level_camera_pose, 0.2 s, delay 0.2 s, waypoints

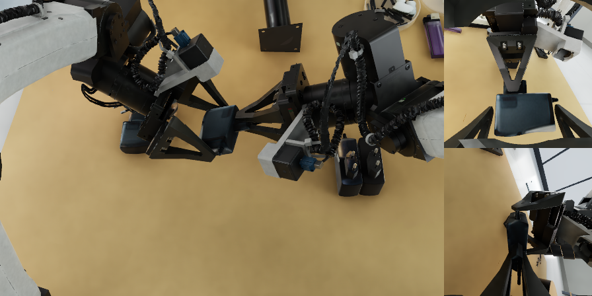R -25 582 284, -94 35 3, -30 -84 44, 14. L -70 589 275, 83 43 -37, -18 -42 -89, 93. Camera 701, -9 92 39, 100 10 0
R494646321406535503470416544014 L483647319583543463482458411093

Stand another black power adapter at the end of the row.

R494646321407536502469416545000 L478645321582543463482458411094
